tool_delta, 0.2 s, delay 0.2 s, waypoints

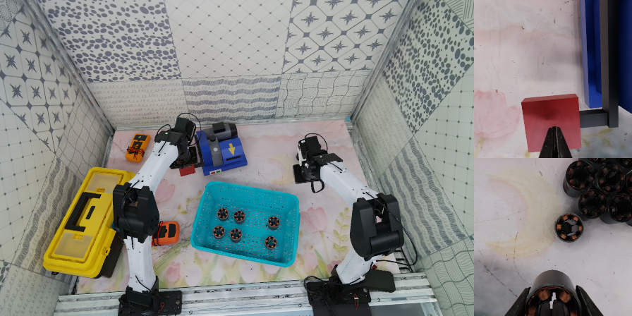R 244 898 518, 1 92 38, 99 -5 10, 43. L -209 878 564, -6 95 30, 98 1 19, 2. Camera 995, -1 83 56, 100 1 0

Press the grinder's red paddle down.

R491509532508500495489 L498499502501499500499
